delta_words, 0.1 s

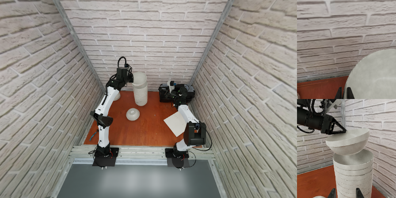R 107 499 530, -88 -10 46, 46 2 89, 23. L -158 463 657, 17 36 92, 99 -4 -16, 5. Camera 877, 1 77 64, 100 -1 0

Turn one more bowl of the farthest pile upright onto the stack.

R tipaway 0 open 1 L right 7 down 39 away 16 tipnear 4 cw 1 tipleft 1 close 5
